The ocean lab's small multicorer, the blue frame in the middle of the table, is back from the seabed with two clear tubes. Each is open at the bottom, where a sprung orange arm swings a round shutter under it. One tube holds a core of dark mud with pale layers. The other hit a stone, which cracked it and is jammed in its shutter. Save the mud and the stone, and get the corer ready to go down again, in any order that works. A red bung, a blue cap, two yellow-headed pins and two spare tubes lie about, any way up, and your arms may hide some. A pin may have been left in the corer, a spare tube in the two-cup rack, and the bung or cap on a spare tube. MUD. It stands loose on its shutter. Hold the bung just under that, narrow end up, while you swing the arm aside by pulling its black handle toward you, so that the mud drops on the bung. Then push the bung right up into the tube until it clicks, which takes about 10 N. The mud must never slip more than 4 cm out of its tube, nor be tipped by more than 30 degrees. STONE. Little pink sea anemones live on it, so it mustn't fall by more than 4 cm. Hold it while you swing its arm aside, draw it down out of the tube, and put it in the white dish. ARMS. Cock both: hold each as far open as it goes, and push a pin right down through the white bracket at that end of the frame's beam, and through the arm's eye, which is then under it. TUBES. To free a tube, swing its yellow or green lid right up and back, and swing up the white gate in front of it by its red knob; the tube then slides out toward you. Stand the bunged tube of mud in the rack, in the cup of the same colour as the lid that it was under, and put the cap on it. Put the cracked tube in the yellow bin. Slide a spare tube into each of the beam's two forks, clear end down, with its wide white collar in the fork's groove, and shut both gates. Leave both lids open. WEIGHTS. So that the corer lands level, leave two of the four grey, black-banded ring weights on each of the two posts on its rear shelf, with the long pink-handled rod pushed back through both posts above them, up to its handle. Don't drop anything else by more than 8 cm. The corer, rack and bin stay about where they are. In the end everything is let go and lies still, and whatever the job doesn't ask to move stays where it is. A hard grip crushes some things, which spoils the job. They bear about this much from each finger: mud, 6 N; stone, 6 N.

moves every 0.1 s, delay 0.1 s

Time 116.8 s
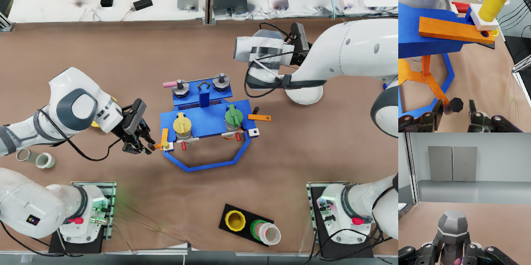C571 R620669379598522503503499400030e608589297 L456685298551578464480470407036e374567236

R500504499501503502500 L504499488
R500503500 L504499488
R500503499 L504499488
R499503499 L504499488
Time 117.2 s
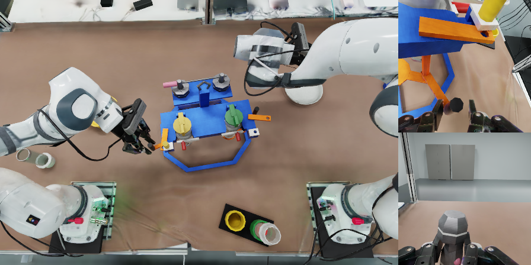C571 R620670379597523501501500400030e608589298 L456685298551578464480470407036e374567236

R499502499 L504499488
R499502499 L504499488
R499501499 L504499488
R500501498 L504499488
L504499488
L504499488
R500513502500503501500 L504499488
R500526506500505501500 L504499488
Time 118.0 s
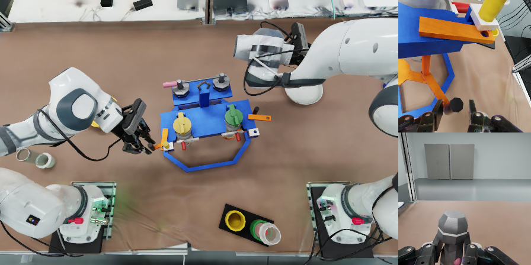C571 R620671379597523500500500400030e608591299 L456685298551578464480470407036e374567236

R500537510500507501500 L504499488
R500544513500508501500 L504499488
R499547514500509501500 L504499488
R497547514500509501500 L504499488
